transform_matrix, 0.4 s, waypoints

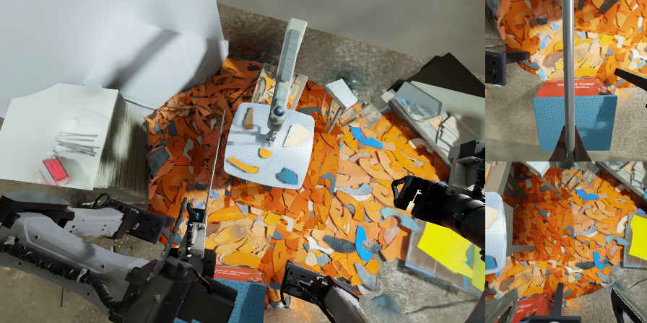R 279 -350 200, 46 1 -89, 2 -100 0, 93. L 5 39 78, 13 1 -99, 20 -98 2, 4. Camera 109 -34 655, 25 8 -97, 32 -95 0
right matrix: 0.888 0.021 0.458 0.279 0.016 -1.000 0.013 -0.350 0.459 -0.004 -0.889 0.200; gripper: 0.093
left matrix: 0.971 0.201 0.130 0.005 0.202 -0.979 0.006 0.039 0.129 0.021 -0.991 0.078; gripper: 0.004

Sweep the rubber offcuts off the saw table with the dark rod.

left matrix: 0.989 0.024 0.149 -0.076 0.035 -0.997 -0.072 -0.050 0.147 0.076 -0.986 0.068; gripper: 0.000
